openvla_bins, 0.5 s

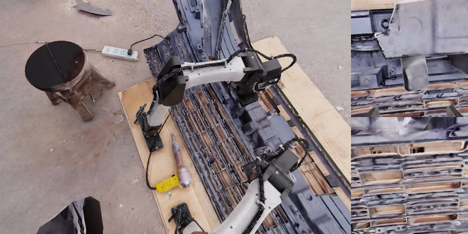R 290 231 681, 23 35 91, 33 85 -41, 67. L 281 -78 785, 23 30 93, 34 87 -36, 60. Camera 888, 0 -38 -92

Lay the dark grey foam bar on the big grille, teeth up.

177 123 123 131 133 129 185 128 128 128 128 128 128 164
